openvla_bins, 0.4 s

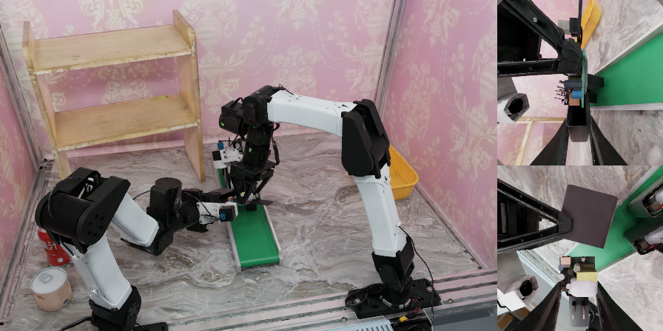R -3 74 1095, -18 91 38, 56 -23 80, 48. L -80 88 1129, 61 -24 76, 12 97 21, 28. Camera 852, 0 -81 -58

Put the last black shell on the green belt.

120 129 133 126 133 127 114 127 128 128 128 127 128 58
